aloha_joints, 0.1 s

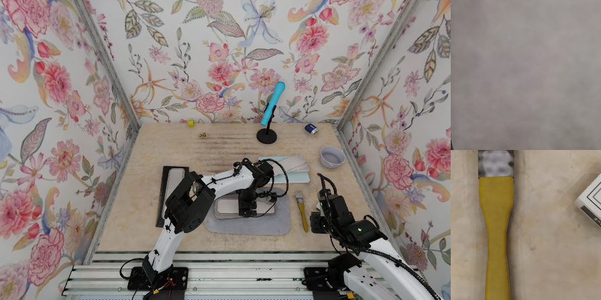R joints 20 39 26 -48 11 19, 184 -271 82, 52 -2 -85, -4 -100 0, 40. L joints -50 123 95 -62 0 39, 261 -10 35, 0 1 -100, -100 -1 0, 91. Camera -124 67 863, 64 1 -77, 0 -100 -1
[-0.874, 2.148, 1.654, -1.078, -0.004, 0.688, 0.99, 0.354, 0.675, 0.455, -0.836, 0.199, 0.336, 0.43]

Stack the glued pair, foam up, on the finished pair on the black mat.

[-0.874, 2.155, 1.645, -1.073, -0.005, 0.688, 1.00, 0.354, 0.675, 0.455, -0.836, 0.199, 0.336, 0.43]
